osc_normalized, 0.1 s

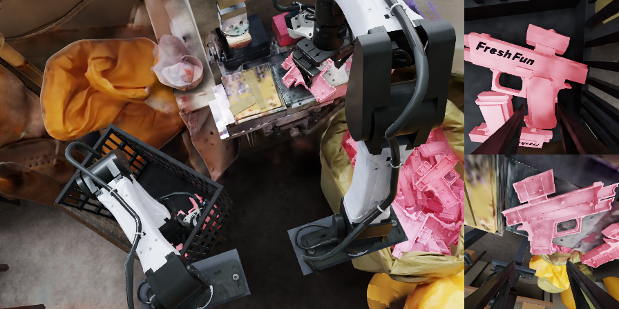R 323 -229 67, -16 3 -99, 30 -95 -8, 74. L 179 204 -404, 7 -17 -98, -84 -54 3, 47. Camera -10 0 694, 34 1 -94, -30 -94 -12

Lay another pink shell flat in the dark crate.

[0.000, 0.000, 0.000, 0.000, 0.000, 0.000, -0.62, 0.009, 0.003, -0.007, 0.000, 0.000, 0.000, 0.31]
